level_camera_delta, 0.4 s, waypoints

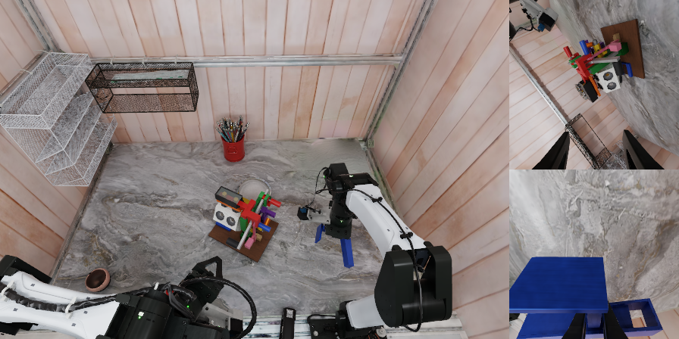R 235 747 370, 6 100 4, 27 -5 96, 13. L -100 596 206, 28 52 81, -58 76 -29, 50. Camera 858, 0 77 63, 100 1 0

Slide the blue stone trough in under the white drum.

R409406449492571545487 L538492480514510521499
